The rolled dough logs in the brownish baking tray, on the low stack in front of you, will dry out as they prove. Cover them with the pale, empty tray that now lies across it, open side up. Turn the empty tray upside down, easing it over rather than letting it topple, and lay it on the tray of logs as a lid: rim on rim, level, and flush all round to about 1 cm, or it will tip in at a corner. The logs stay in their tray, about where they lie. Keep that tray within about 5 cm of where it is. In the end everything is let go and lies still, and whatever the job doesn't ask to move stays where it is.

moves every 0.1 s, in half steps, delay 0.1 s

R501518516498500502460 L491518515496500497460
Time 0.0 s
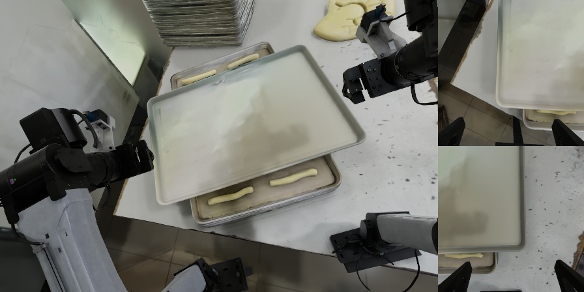C559 R555605337491588547597498522095 L419605305487587547597501524095

R503536533495500505460 L482536531495502493460
R504554552493500507463 L472556547492502490463
R505562564494498511483 L467564561493504486483
R504550560498498510491 L472550556498504489491
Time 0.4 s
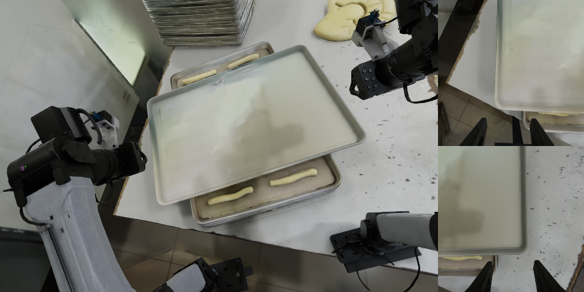C559 R555613342490591541598501521039 L416614309492591540597498525040

R504546560500498510500 L472546556500506490500
R502546564500496510500 L472546556500506490500
R503552566498496510500 L469552561498506487500
R505558568496496509500 L469558565496506487500
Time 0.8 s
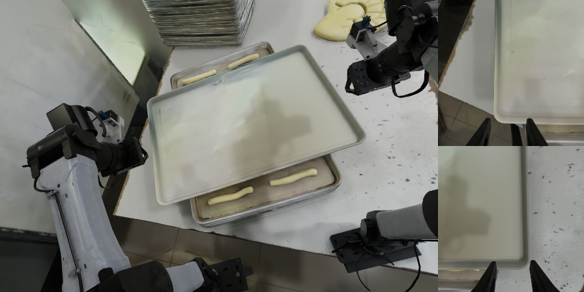C559 R556622350486591538598506521039 L412623317497593536597493524040

R505560568498496510500 L469554565498506487500
R505560568498496512500 L466548567500506488500
R503540547500496508500 L476522550505504493500
R502540549500496508500 L475524552505504493500
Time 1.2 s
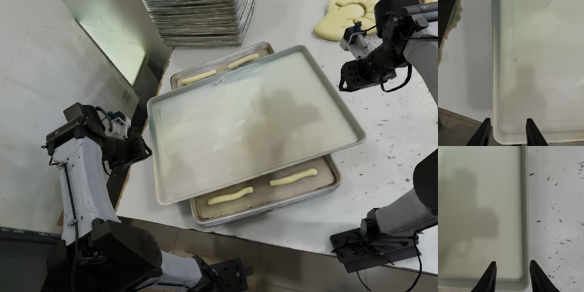C559 R557632359482592534597512520039 L407634325504595530596488524040

R502542553500496510500 L475530554502504490500
R504552560498496512500 L467542563500504488500
R507556565496496511500 L467552561496504487500
R506542560500496510500 L474548550496504487500
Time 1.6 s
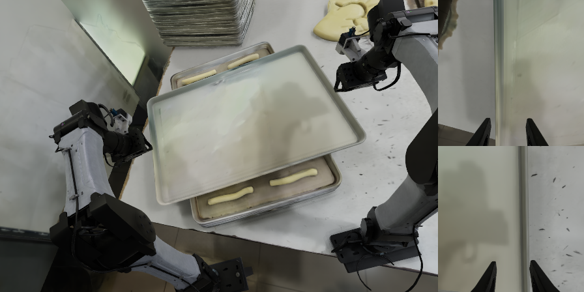C559 R557642366478593529597517520039 L403642333509596527596484524040

R503526556502496509500 L479532543500504490500
R503516546505496507500 L483522533502504490500
R502512539503496507500 L487518526502504490500
R504512531503498507500 L489516522500504490500
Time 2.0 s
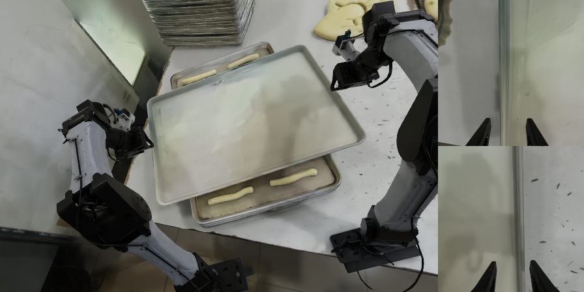C559 R557647373475593528596520520039 L399648339512596526596482523040

R503510527503498505500 L494516517498504491500
R504510521501498504500 L498514512498504491500
R504508521 L498512508498502491500
R504508523 L498512508498502491500
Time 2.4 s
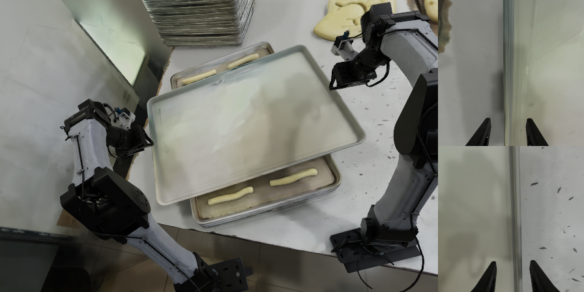C559 R557650375474593527596521520039 L398650341513596525595481523040

R504508521501498506500 L498512510498502491500
R504506519 L498512508498502491500
R503502515 L502508502498502491500
R502500509 L502504498500502492500
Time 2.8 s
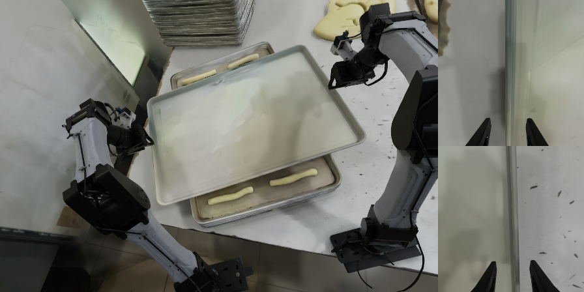C559 R558651377473593527596522520039 L397652343514596525595480523040

R501498506 L502500498499502494500
R502498509 L502500498501502494500
R503498507 L502500498499502494500
R503498507 L502502498499502494500
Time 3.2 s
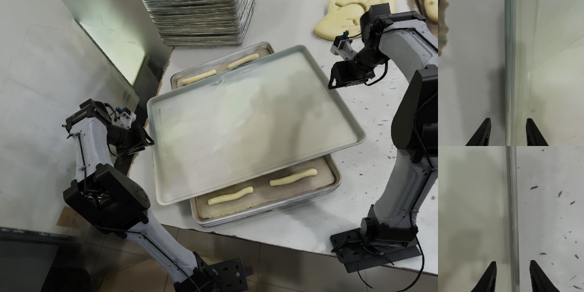C559 R558651378472592527595523520039 L397652343516596525595479522040

hold
L502502498
hold
hold
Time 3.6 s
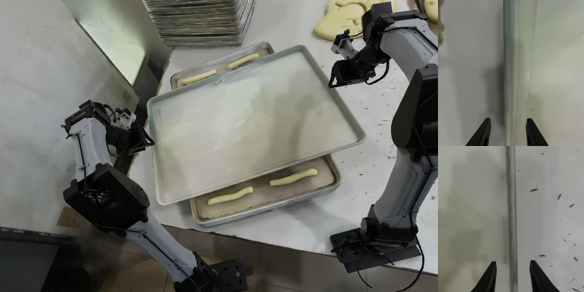C559 R558651378471592527595523521039 L397652342518595524595477522040

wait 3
R492522509 L504524511
R486542520 L510546520
R481556523 L511560525
R480560520 L514568523
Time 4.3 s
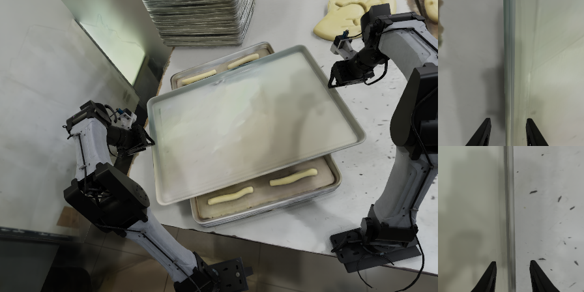C559 R558655381471592528595523521039 L397656343518595524595476521040

R480546510 L512550521
R484530507 L509530518
R491516502 L505514515
R492512498 L504510509
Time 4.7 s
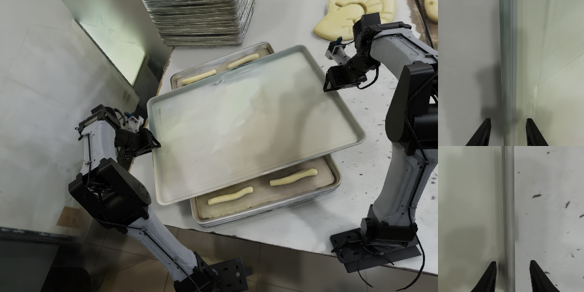C559 R556659382471591528595523522039 L398661345518595524595476521040

R493514496496504499461 L507510505500498502461
R493514495496504499461 L509510504500498500461
R491514492496502499485 L508510502500498500485
R497516493497502495493 L508510502500500502493
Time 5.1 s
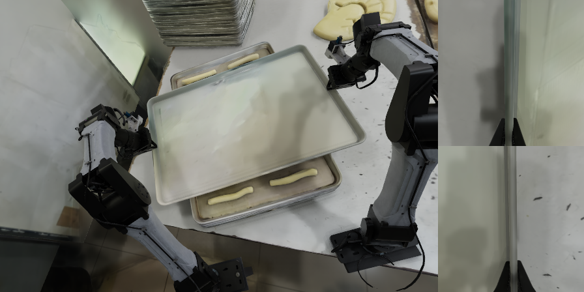C559 R556659383470591529594525522008 L398661346519595525594476522009

R497516493497502495493 L508510502500502502493
R497516493497502495493 L508510502500502502493
R497516493 L508510502
R497516493 L508510502
R496494491 L508490500
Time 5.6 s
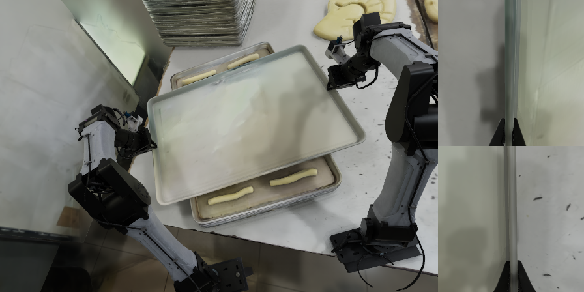C559 R556659383470591529594525522008 L398661346518595525594476523009

R496476487 L507470495
R497446475 L507440483
R497416465 L507410473
R497390456 L507386463
R498372451 L506372458
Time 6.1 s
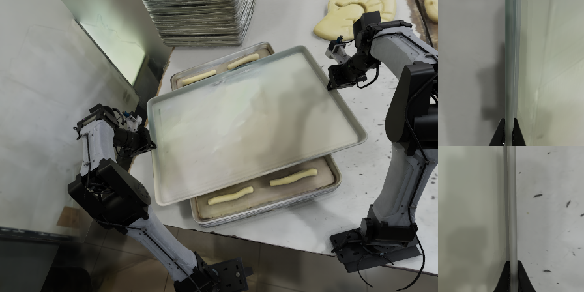C559 R556657380471592525595525520008 L398658343519596521594476524009

R498360459511500498493 L509364465511502504493
R495348475520500500493 L511354478523502507493
R492342500536498505493 L510346492538500512493
R490358510538498506493 L506354501540500512493
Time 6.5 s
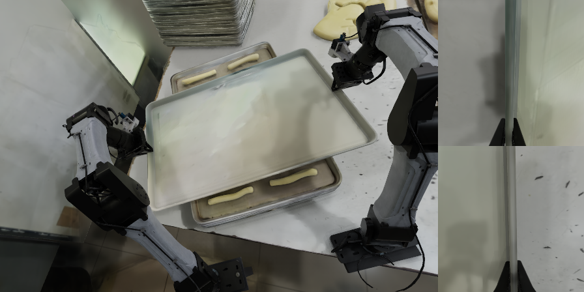C559 R556650375472594520595524519008 L399652337521596516594476525009

R488356520545496509493 L507352507548498516493
R486346530555496509493 L505350513556498515493
R490360529549496508493 L507370518550498514493
R486344538559496510493 L505354525560498516493
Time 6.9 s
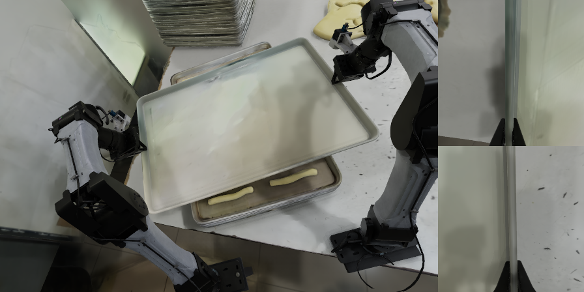C559 R555643376469591528594525524008 L398643335517595526594476525009

R489358535553498509493 L504368529554498515493
R484340548563496513492 L503352533564498519493
R486350540557498511493 L503360533558498518493
R489360535551498510492 L504372531552500515493
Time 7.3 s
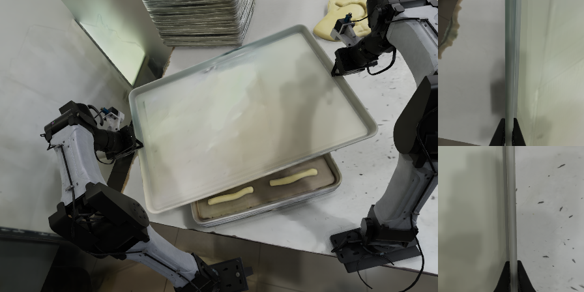C559 R554637380466587536593525528008 L398638336513592536594477525009

R485338544561498512493 L501354535560498518493
R486346538555498509492 L502364533556500515493
R487350532553498509493 L503368533554500515493
R491356525547500507493 L504374531548502514493
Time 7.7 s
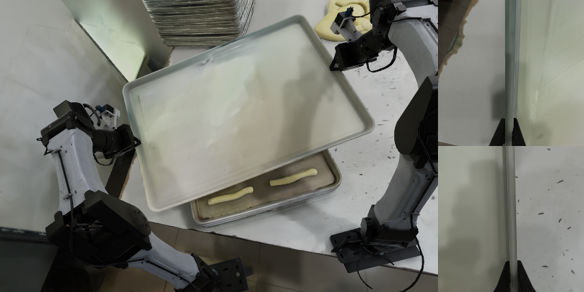C559 R553635383463583541592526531008 L398634336510590542594478524009

R488334540561498512492 L505356538562500518493
R488336538559498512492 L503360535560500516493
R487340534557500511492 L503358535558500518493
R489346526551500510492 L501364535552502517493
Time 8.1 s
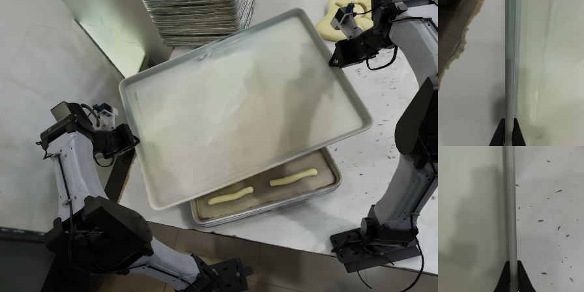C559 R553633386461580546591525534008 L398632337508588548594478524009

R492352521547502507492 L503374533546502513493
R493358517544502507492 L502380529544502513493
R493358517544502507492 L502380529544502513493
R487336536557500511492 L501356535558498518493
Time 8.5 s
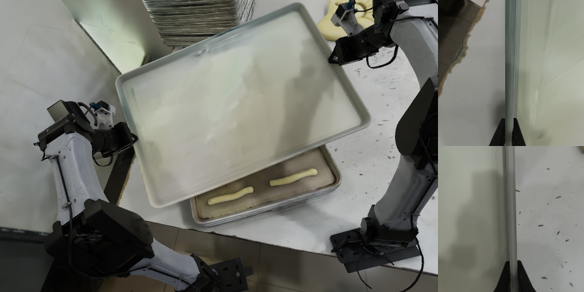C559 R553629387460578549591524535008 L398629338508585551595478523009

R485356532553498513492 L500368531554498517493
R482368549556496515493 L498374532557496520493
R480386559556496515492 L495396536555494519493
R477400573556496515492 L494412542557492520493
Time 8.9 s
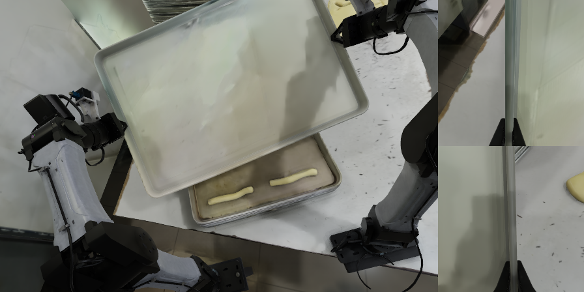C559 R552612392454561565588522542008 L398613341501571570596479520009

R475398583562496518492 L492406549563492523493
R472400590565494523492 L490400551566490528493
R468406598566492526492 L489394553567488530493
R466416599566492528492 L488400551567486532493
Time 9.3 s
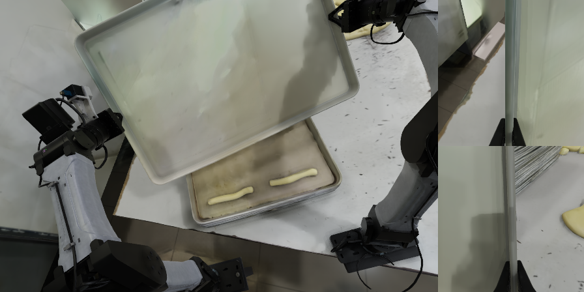C559 R550601402449541576586516549008 L398606346494552585596481518009

R466422597567492530492 L486404548567486532493
R465422591567492532492 L487406542569486534493
R469414585569494532492 L490400539571486535493
R472408576571494535492 L494398531573488535493
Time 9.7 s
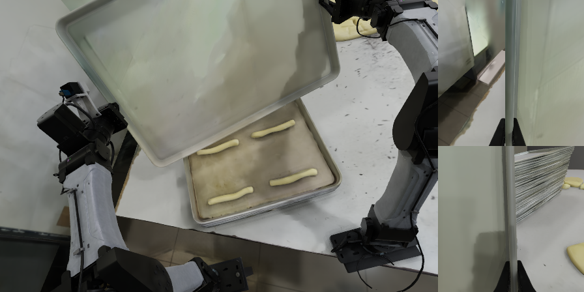C559 R545599415441517579581512557008 L397602352485530594597486520009

R477400565573496535492 L497394526574488537493
R479398553576496538492 L499398516578488538493
R481396543578496538492 L500404508580486539493
R484400527576498538492 L502412500578486538493
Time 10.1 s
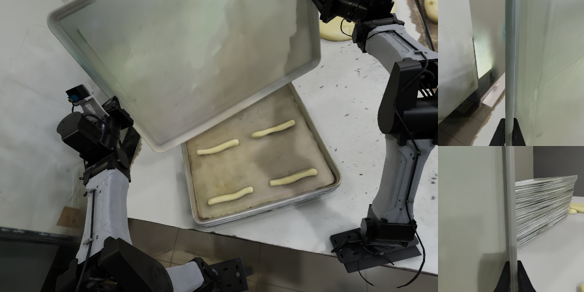C559 R542599427436491577576509564008 L397599355480506598598493520009

R487408516572500537492 L501422496576486536493
R492414500565502533492 L500432492569486532493
R495420493559502532492 L501438484564486529493
R497432483548504526492 L500444480552488525493
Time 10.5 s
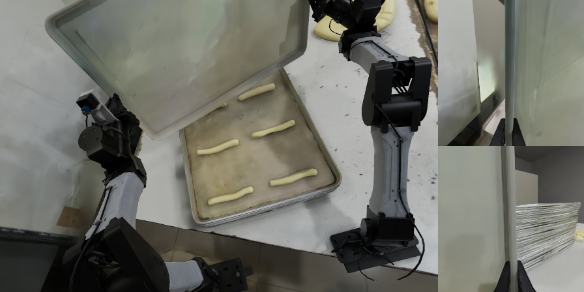C559 R540599433435469570573503568008 L398599356479484596598499522008

R500442478538506522492 L500452480543488519493
R500458478531508518492 L498466479536488515493
R498476479525508517492 L498482481532488513493
R497496483521508516492 L495496485528488512493
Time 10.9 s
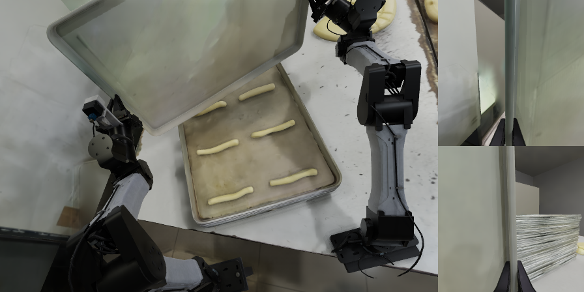C559 R541597432436461566573499569008 L398599355479475595598501522008

R496510487517508516492 L495504487524488511493
R494510491515508515492 L494500489520488510493
R494506491513506515492 L495494487520488510493
R494498491515508515492 L495488487520488510493
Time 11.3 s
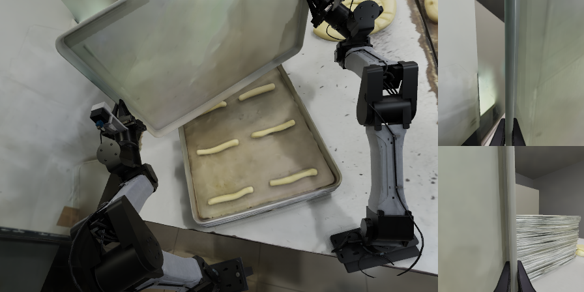C559 R541602431437460566573498569008 L398604355479474594598501522008

R494496489516508513492 L495490487520488510493
R494500491514508513492 L494492489519488508493
R493506493512506513492 L494498489517488507493
R491512494510506512492 L494504489515488507493
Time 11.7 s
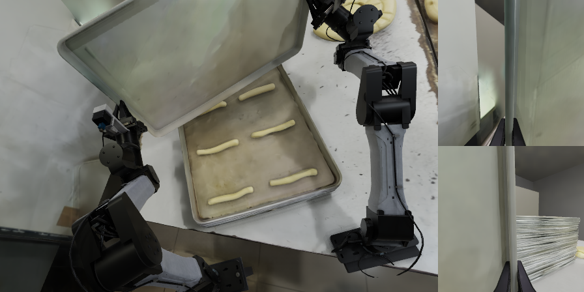C559 R541602430437458565573497568008 L398604355480471593598502522008

R491518496510506512492 L494510491515488507493
R490518498508506512492 L493508493513488505493
R490516498506506509492 L491508492511488504493
R490516500504506509492 L491510494507488504493
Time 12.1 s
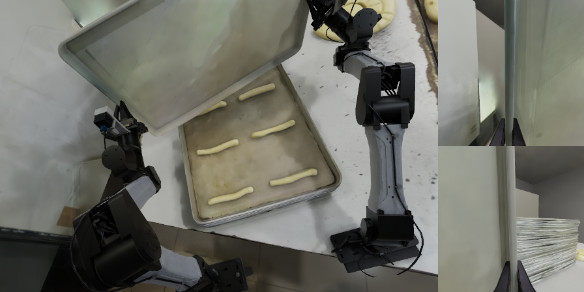C559 R542602430438455564573497568008 L399604354480467592598503522008

R490514500504506509492 L491510494507488504493
R488514500504506509492 L491510494507488504493
R490514500504506509492 L491510494507488504493
R489512502504506509492 L493508495506488501493
